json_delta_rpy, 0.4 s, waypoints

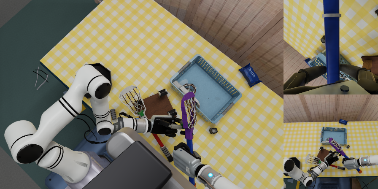R 326 -177 208, 60 -13 -79, -46 75 -47, 21, tips -10 80 127, -9 126 135, -15 89 80, -33 88 75, -52 93 72. L 376 -87 234, 32 -74 59, 61 -31 -73, 14, tips -7 82 127, -5 121 134, 5 90 80, 22 91 75, 41 97 72. Camera 210 -18 1110, 17 16 -97, 67 -74 0

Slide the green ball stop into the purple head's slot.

{"right": {"position": {"x": 0.3, "y": -0.9, "z": -0.4}, "rotation": {"roll": -0.1, "pitch": 0.0, "yaw": -0.1}, "grip": 0.00, "thumb": {"thumb_x": 0.1, "thumb_y": -0.5, "thumb_z": 0.2}, "index": {"index_x": 0.0, "index_y": -0.4, "index_z": -0.1}, "ring": {"ring_x": 0.0, "ring_y": 0.0, "ring_z": -0.1}}, "left": {"position": {"x": 1.3, "y": 6.1, "z": -9.3}, "rotation": {"roll": 0.9, "pitch": 1.2, "yaw": 0.7}, "grip": 0.00, "thumb": {"thumb_x": 0.0, "thumb_y": -0.2, "thumb_z": 0.1}, "index": {"index_x": 0.0, "index_y": -0.5, "index_z": -0.2}}}
